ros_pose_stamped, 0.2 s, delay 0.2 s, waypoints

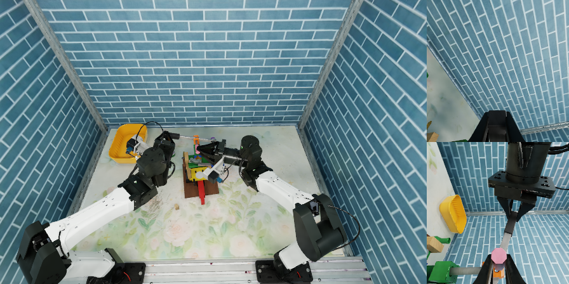R 339 -5 309, 26 97 1, -1 -1 100, 14. L 378 118 347, 100 1 -5, 5 -35 93, 18. Camera -126 -45 914, 64 -1 -77, -2 -100 0
right_pose: {position: {x: 0.3390, y: -0.0054, z: 0.3093}, orientation: {x: 0.091, y: 0.698, z: 0.703, w: 0.096}}
right_gripper: {position: 0.0141}
left_pose: {position: {x: 0.3779, y: 0.1182, z: 0.3470}, orientation: {x: 0.594, y: 0.415, z: 0.570, w: 0.388}}
left_gripper: {position: 0.0178}

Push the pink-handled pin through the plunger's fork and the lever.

right_pose: {position: {x: 0.3405, y: -0.0063, z: 0.3050}, orientation: {x: 0.092, y: 0.701, z: 0.700, w: 0.095}}
right_gripper: {position: 0.0000}
left_pose: {position: {x: 0.3774, y: 0.1189, z: 0.3469}, orientation: {x: 0.596, y: 0.412, z: 0.571, w: 0.385}}
left_gripper: {position: 0.0000}
